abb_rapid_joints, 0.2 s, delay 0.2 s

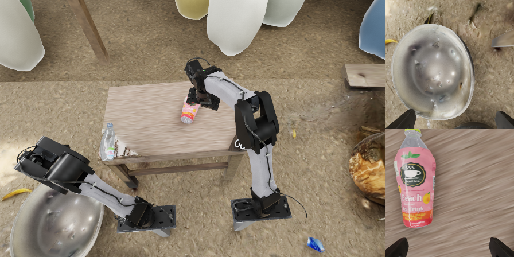R joints 25 119 100 -55 11 44, 434 -42 648, 31 -5 -95, -35 -94 -6, 85. L joints 62 116 64 -20 8 61, 208 561 525, 26 21 -94, 1 -98 -22, 84. Camera -135 32 1394, 52 -2 -86, -8 -100 -2
T_ROB_R: MoveAbsJ [24.9,118.9,100.0,-54.8,11.1,43.8], vmax, fine, tool0;
T_ROB_R: g_MoveTo 85.4;
T_ROB_L: MoveAbsJ [62.2,115.9,64.2,-19.6,8.2,61.5], vmax, fine, tool0;
T_ROB_L: g_MoveTo 83.7;

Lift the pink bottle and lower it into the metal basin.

T_ROB_R: MoveAbsJ [28.5,132.2,120.0,-64.2,11.7,46.5], vmax, fine, tool0;
T_ROB_R: g_MoveTo 89.4;
T_ROB_L: MoveAbsJ [67.8,123.2,55.3,-2.5,11.2,70.7], vmax, fine, tool0;
T_ROB_L: g_MoveTo 80.5;
